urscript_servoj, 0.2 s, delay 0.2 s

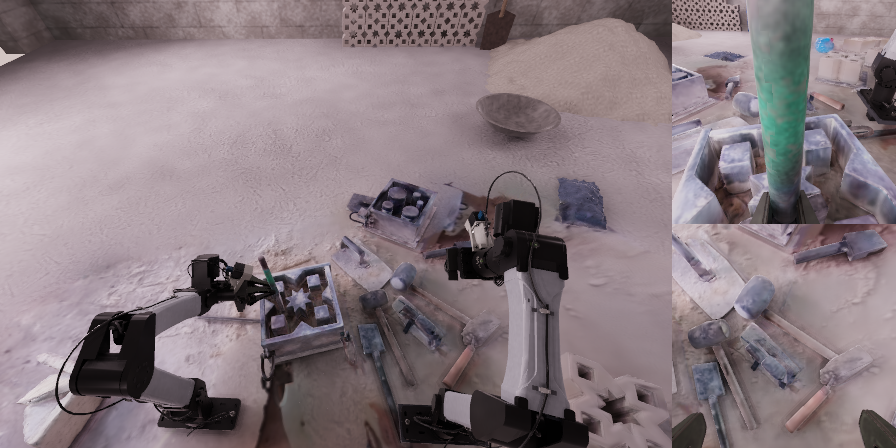R joints -12 77 98 -84 -7 -12, 276 -348 343, 46 3 -89, 3 -100 -2, 92. L joints 1 86 36 6 82 42, 277 147 202, 11 -99 -9, -99 -11 5, 15. Camera -101 -61 922, 66 4 -75, 4 -100 -2
servoj([-0.2116, 1.3460, 1.7031, -1.4653, -0.1202, -0.2054]) # right
rq_move(0) # right
servoj([0.0109, 1.5043, 0.6279, 0.1035, 1.4352, 0.7255]) # left
rq_move(213) # left

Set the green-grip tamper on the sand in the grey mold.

servoj([-0.0025, 1.5689, 0.5680, 0.1535, 1.4114, 0.7379]) # left
rq_move(255) # left
